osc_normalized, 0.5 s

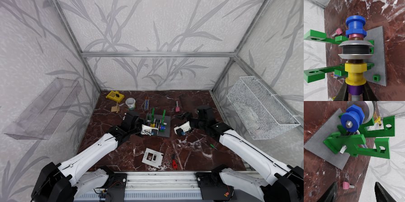R 293 -111 190, 49 65 -59, 52 33 79, 59. L 271 77 169, 48 -60 -65, -73 14 -67, 22. Camera -51 61 800, 64 -1 -77, -1 -100 0

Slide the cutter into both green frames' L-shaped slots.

[0.000, 0.000, 0.000, 0.000, 0.000, 0.000, -0.27, -0.005, 0.004, -0.003, -0.007, 0.006, 0.002, 0.77]
